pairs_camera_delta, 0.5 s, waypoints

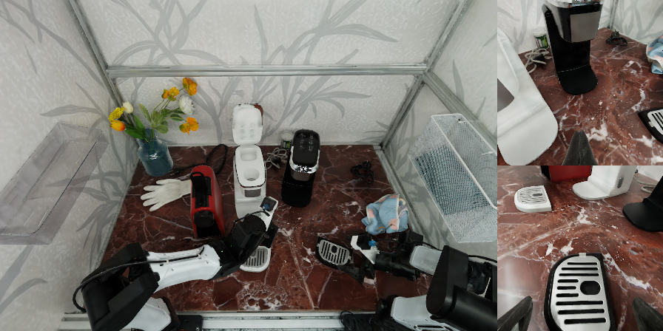R 317 286 819, -77 -1 64, 44 -72 53, 96. L 71 164 795, 52 -33 79, 83 43 -36, 0. Camera 861, -1 -65 -76

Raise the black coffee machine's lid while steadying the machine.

R: position x=-3 y=-9 z=-8 rotation rx=+0.6 ry=-2.1 rz=+1.9 grip=+1 | L: position x=+0 y=+0 z=+0
